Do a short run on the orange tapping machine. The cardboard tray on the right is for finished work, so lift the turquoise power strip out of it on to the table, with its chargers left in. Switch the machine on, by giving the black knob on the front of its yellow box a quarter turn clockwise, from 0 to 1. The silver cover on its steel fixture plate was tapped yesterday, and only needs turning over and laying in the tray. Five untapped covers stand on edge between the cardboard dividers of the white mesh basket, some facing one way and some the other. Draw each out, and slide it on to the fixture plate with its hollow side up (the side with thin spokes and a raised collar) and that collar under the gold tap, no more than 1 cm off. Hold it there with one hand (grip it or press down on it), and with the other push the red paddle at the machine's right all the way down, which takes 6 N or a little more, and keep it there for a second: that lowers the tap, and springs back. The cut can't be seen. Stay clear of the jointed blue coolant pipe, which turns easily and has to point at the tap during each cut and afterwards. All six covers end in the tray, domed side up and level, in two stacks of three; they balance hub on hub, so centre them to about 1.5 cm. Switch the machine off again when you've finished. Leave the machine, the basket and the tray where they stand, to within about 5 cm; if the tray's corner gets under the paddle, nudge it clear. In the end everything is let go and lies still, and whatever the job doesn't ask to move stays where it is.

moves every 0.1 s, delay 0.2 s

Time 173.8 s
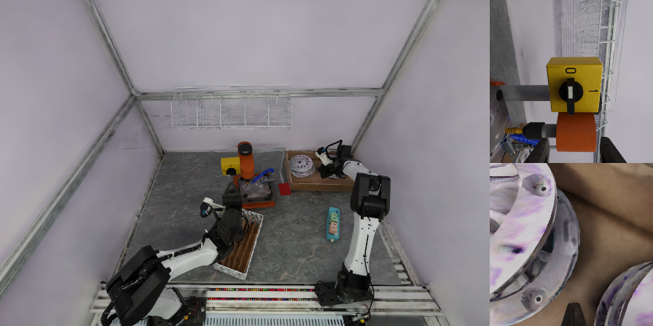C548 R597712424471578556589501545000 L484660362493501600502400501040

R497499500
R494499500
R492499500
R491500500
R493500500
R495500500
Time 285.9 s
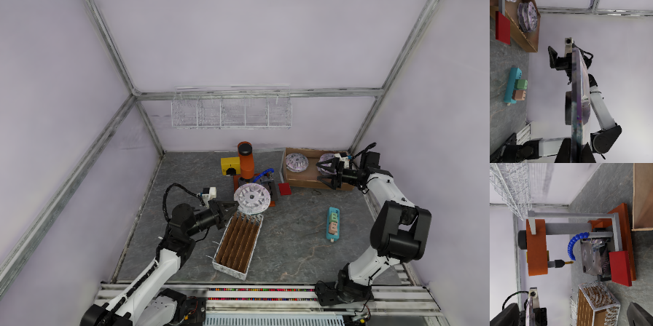C548 R573664381413525543525597495085 L492653339589502546500400503006

R459494463497491510500
R465497471496493509500
R466499474495494508500
R463497473495494508500
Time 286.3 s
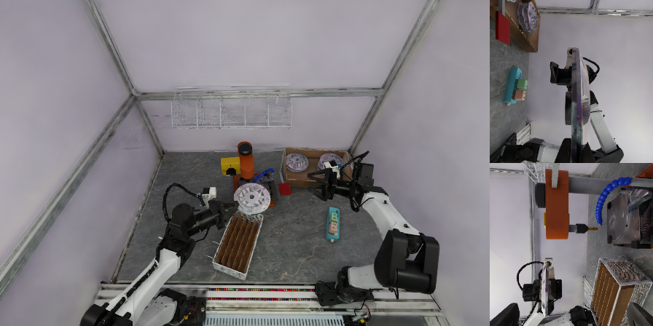C548 R557658365407514533516599501085 L492653339589502546500400503006

R460495471496494508500
R455493466496494508500
R451491465496496508500
R458493472496498507500
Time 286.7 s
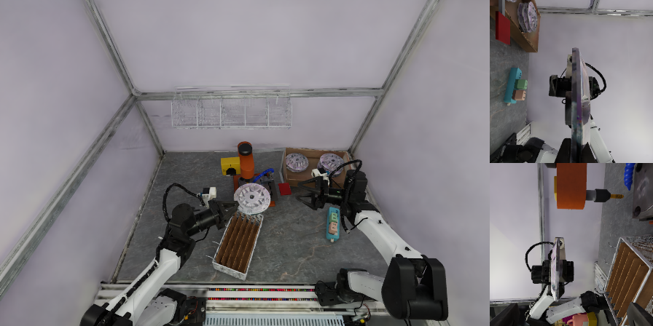C548 R542655350402506520507600503085 L492653339589502546500400503006

R466495482495501506500
R482501499495505504500
R492507508494507502500
R498511512494507500500
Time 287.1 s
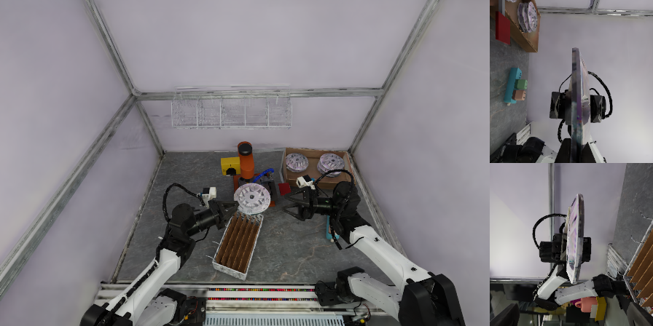C548 R529650338401500511500600504085 L492653339589502546500400503006

R499512511495506500500
R499512509495505500500
R499513509495504500500
R499511507496503499500
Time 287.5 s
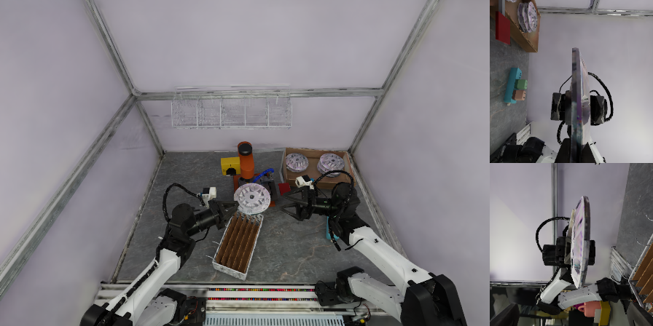C548 R529649339401499514500600503085 L492653339589502546500400503006

R499508506497502499500
R499505503
R499504501
R499503500
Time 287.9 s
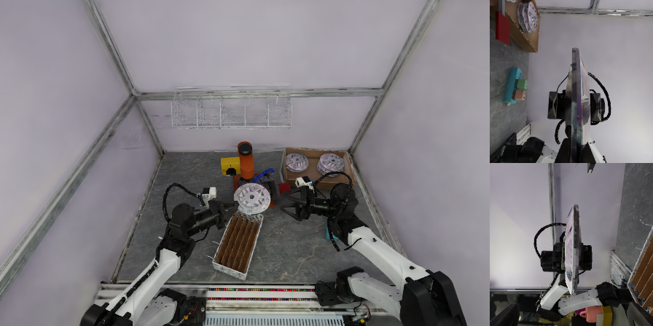C548 R529651341401500517500600500085 L492653339589502546500400503006

hold
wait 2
R490500502
R480500504
R472498507
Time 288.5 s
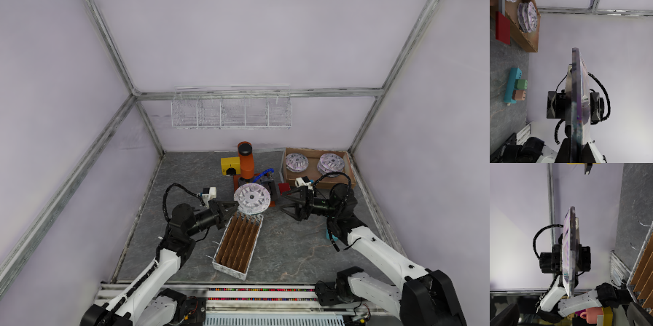C548 R529652341401500517500600499085 L492653339589502546500400503006

R471491511503502501500
R471484514506503502494
R472480515507504503494
R482481513506504503460
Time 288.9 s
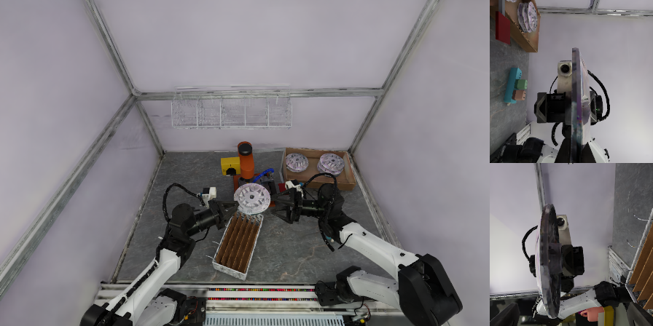C548 R520657341401504514503600493085 L492653339589502546500400503006

R492482511506503503460
R499482508506503504460
R499482506506502504460
R499484505505501503467
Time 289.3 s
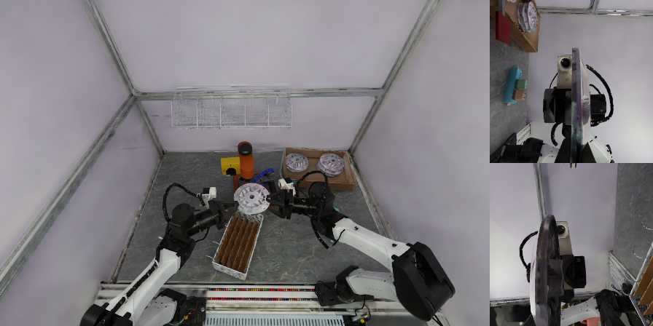C548 R514656343401504516503600495038 L492653339589502546500400503006

R500490504502501501489 L500497500
R500494503502501500495 L500497500
R500497503502501500495
R500499502501501500495
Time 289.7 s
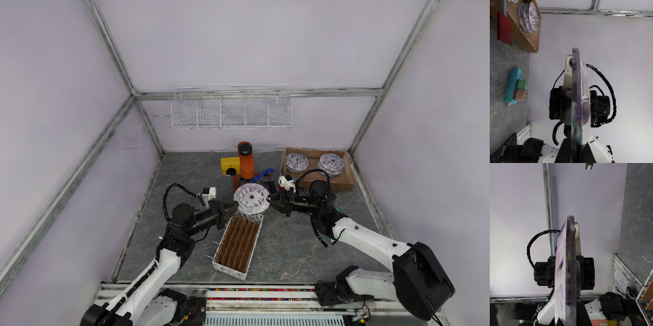C548 R514653344401500516500600498006 L492653339589502546501400503006

R500499502
R501499502
R500499502 L500501500499500500537
L500501500499500500537
L500502499499500500525
R501494498 L500504499
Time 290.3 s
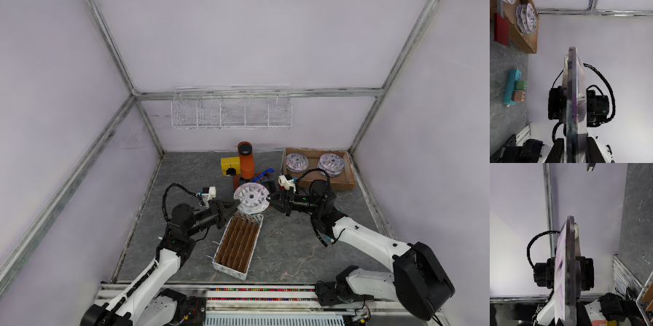C548 R514653345401501517501600498006 L492652339589501546500400501029

R501491497503499502495 L500504500
R500491497503498502495 L500504500
R512492498503498502495 L484504492
R524491499503498502495 L469504483
R544493503503499502495 L457506476
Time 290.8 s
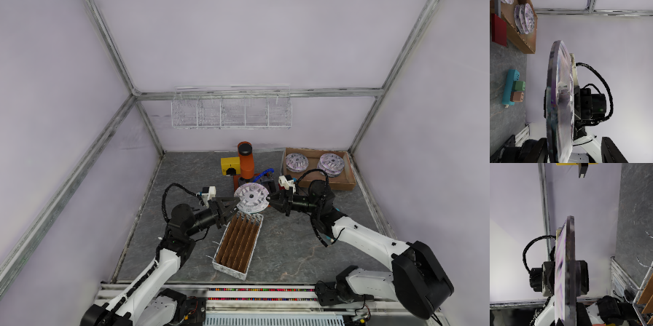C548 R514654346402503518502600497006 L492651339589500546500400501041

R556497503 L456511471496502502500
R560508512500500498495 L475516478493505502500
R558518520498501496495 L492519486491506501500
R554524529497503494495 L504520492490507500500
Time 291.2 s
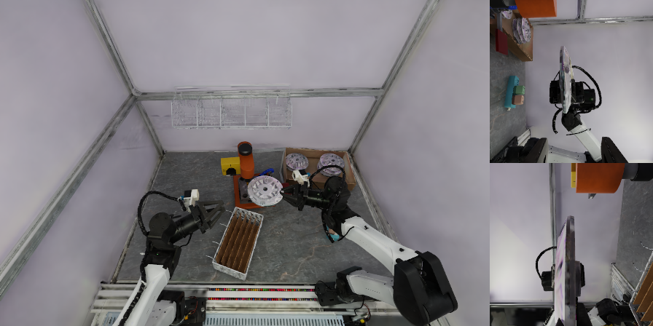C548 R532650352403500525500600502006 L475647333586497552500400494041

R552526537496504494495 L503519497491504500500
R551525541496505494495 L502517499492502500500
R551526541496506494495 L501516501493501500500
R549528543496507494495 L500514501494501500500
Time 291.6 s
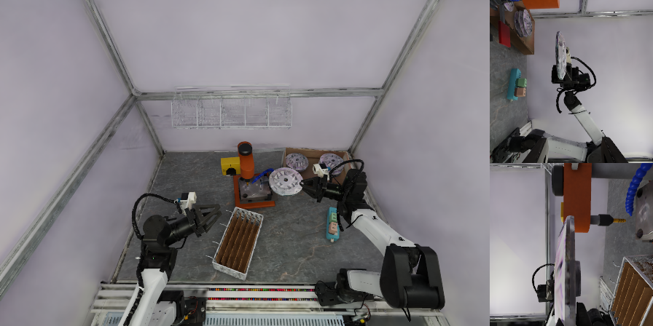C548 R549655364406505534506600502006 L476648331588498547499400496041

R547531543495507495495 L500508501496501500500
R541533547494508496495 L500503500
R536534551494510496495
R528533558494512496495
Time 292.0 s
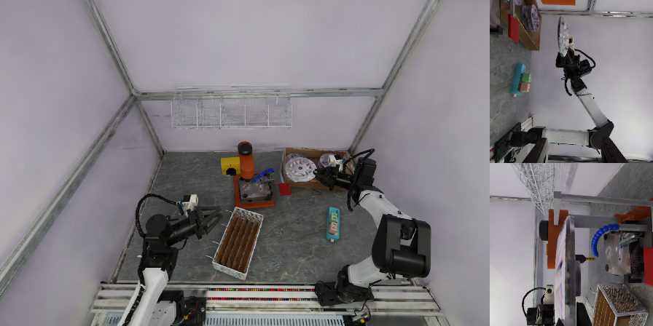C548 R567661382412512546514599502006 L476652331589501546499400503041

R523532564495513496495
R519530570496515496495
R516529573497516497495
R510531569497516498495
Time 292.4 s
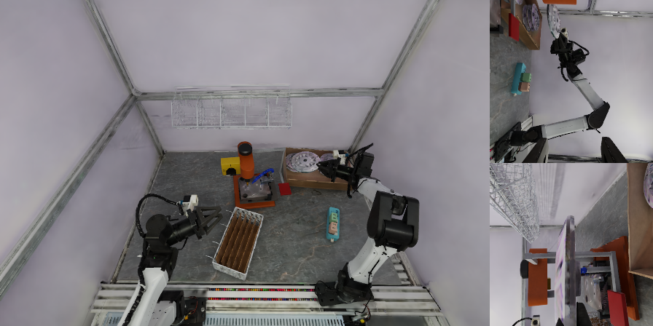C548 R577671402420519557520598496006 L476652331589501546499400503041

R506533566497515498495
R501538549497511499495
R498541534497508500495
R494543520498505501495
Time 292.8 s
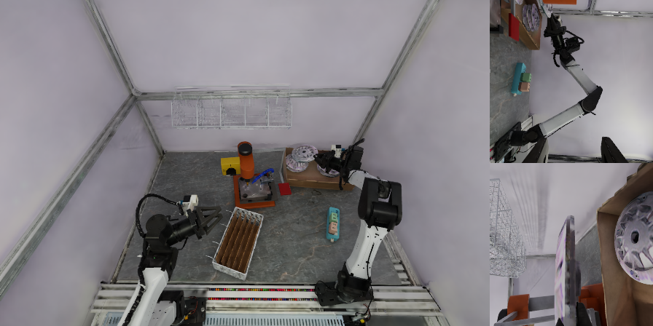C548 R581682424430523568524597491006 L476652331589501546499400503041

R492542514499502502495
R493527509
R495512505
R497498503
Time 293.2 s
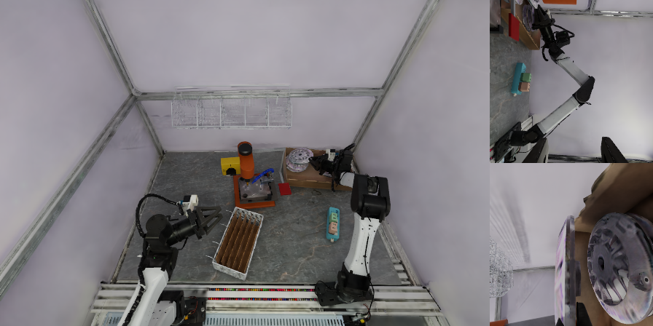C548 R580696430434526570524596487006 L476652331589501546499400503041

R497493503
R497496502
R497498501
R497500499
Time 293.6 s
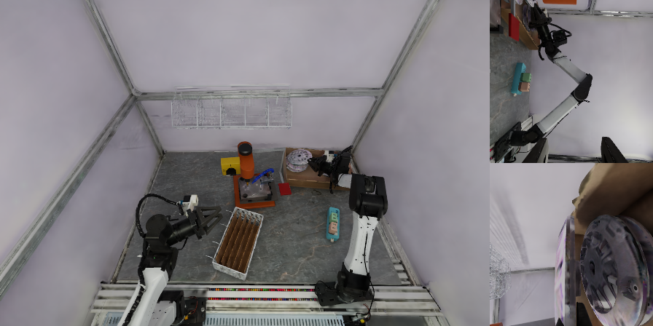C548 R580698431434525571523597488006 L476652331589501546499400503041

R498502499
R498503498
R499502498
R499502498
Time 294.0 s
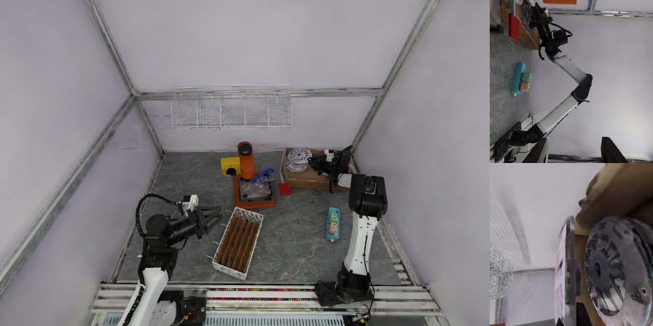C548 R580697432434524571522597489006 L476652331589501546499400503041

R499502499
R499502499
R499502499
R499502499
R500503499
R500502499
R499507500
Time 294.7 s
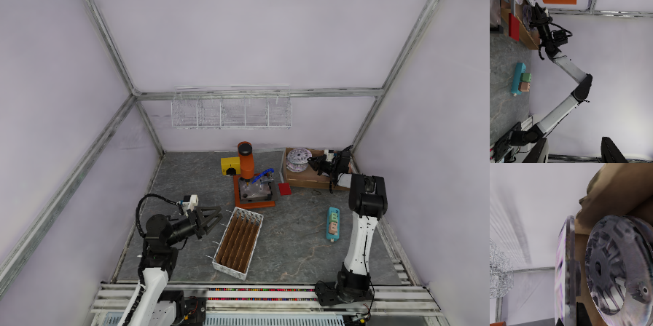C548 R579697432433523571522597489006 L476652331589501546499400503041

R499510500
R497512502
R496511503
R496507504
R496503506
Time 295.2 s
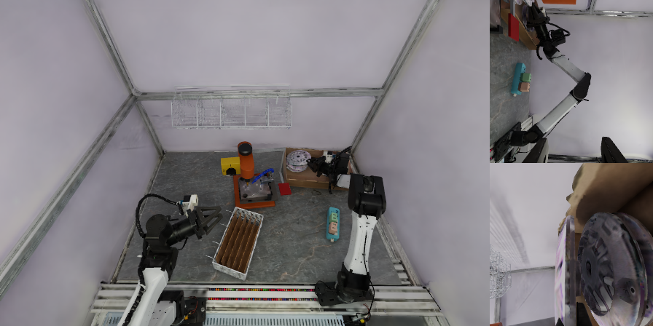C548 R579701431433525570522597487006 L476652331589501546499400503041

R498500506502502499495
R499501505
R499500504
R499500504
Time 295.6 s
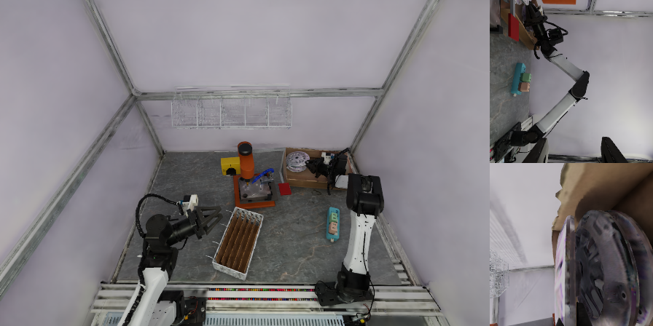C548 R578703432433524570522597487006 L476652331589501546499400503041

R498499504498501496514
R498497504494501493513
R497496504491501490523
R498499501487501488513
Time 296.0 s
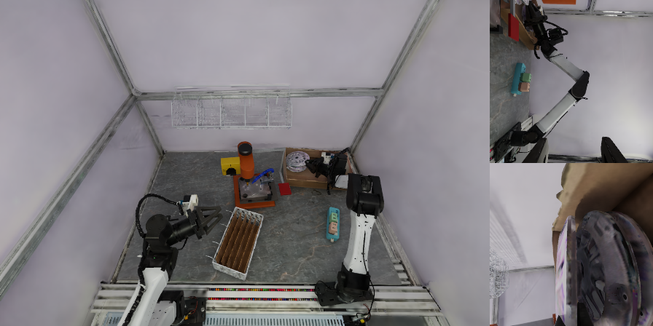C548 R577702433433525570523597487012 L476652331589501546499400503041

R499500498485502487520
R500497496485502486514
R500499494485502485511
R501501492485502485505
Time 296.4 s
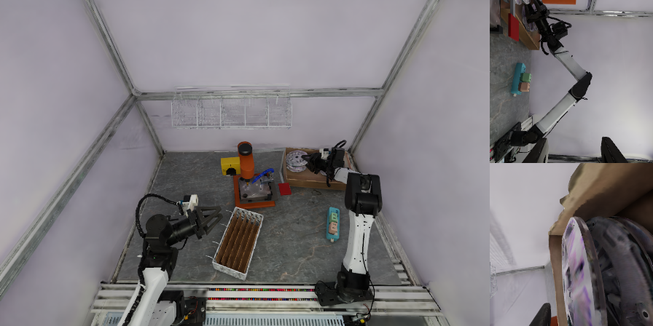C548 R576701436435538566532592479043 L476652331589501546499400503041

R502503491485501485500
R503507490484501485500
R505510489486501489500
R506515488488502492500
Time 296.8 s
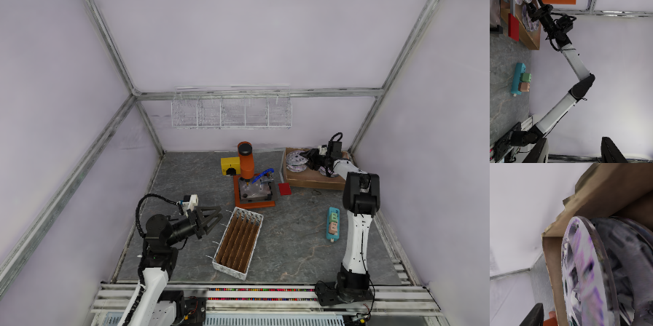C548 R574699437439550562541586471047 L476652331589501546499400503041

R509522485489502495500
R510521485491502496500
R511517486493502497500
R512516485494502497500
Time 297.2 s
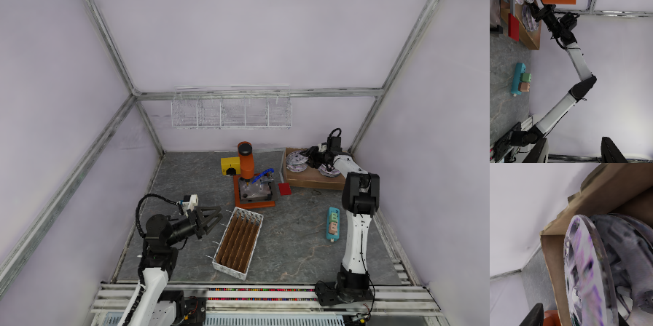C548 R574698436442556559546582467047 L476652331589501546499400503041

R513515483494501497500
R515510484495502497500
R517504483496502497500
R517501482495501496500
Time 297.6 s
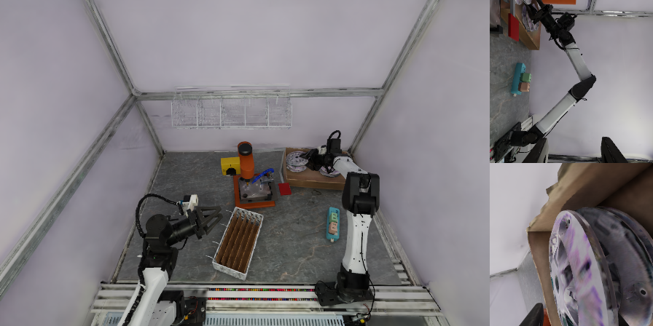C548 R575701434442558557547581465047 L476652331589501546499400503041

R518495480496501496500
R519488480496501495500
R519473478497501495500
R518461477497501495500
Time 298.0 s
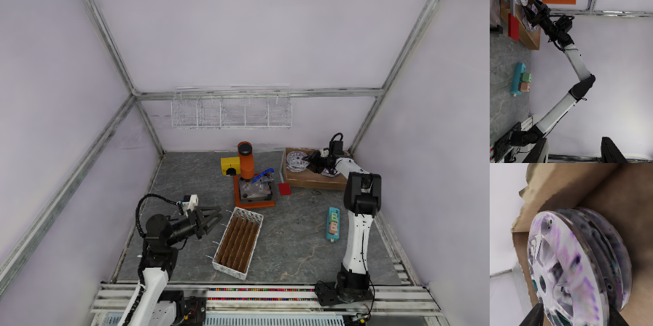C548 R579704432443561556548579462047 L476652331589501546499400503041

R518455472498506494500
R518452468499510492500
R519458461499517490500
R520468456497522490500
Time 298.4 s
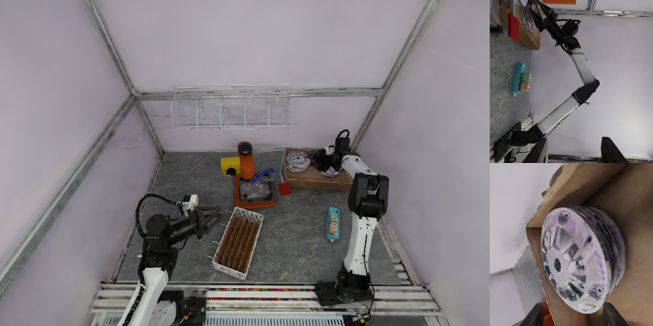C548 R583694428446562557550578462047 L476652331589501546499400503041

R523474453497527489500
R525473453498531488500
R525469452498534486500
R527466451498536486500
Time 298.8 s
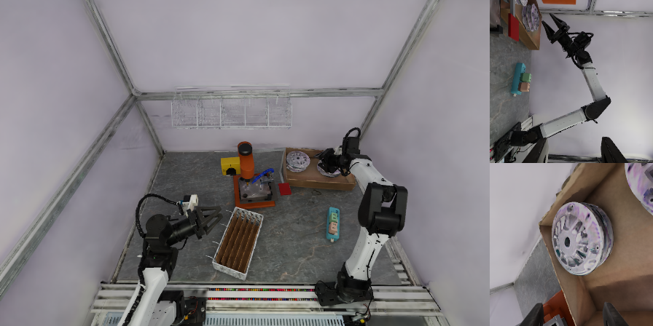C548 R587682415462565566549574454047 L476652331589501546499400503041

R528473457496532487500
R529485459493529490500
R525503469491521493500
R519515476490515495500
